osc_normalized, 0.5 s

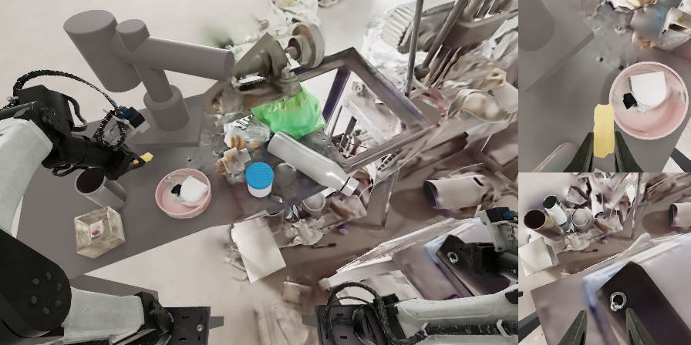R 156 -512 33, 53 0 -85, 1 -100 0, 36. L 346 298 165, 43 -29 -86, -64 -76 -7, 19. Camera 22 1 623, 53 0 -85, -1 -100 -1

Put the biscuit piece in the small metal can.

[0.000, 0.000, 0.000, 0.000, 0.000, 0.000, 0.23, -0.012, 0.418, 0.090, 0.366, 0.318, -0.273, 0.63]
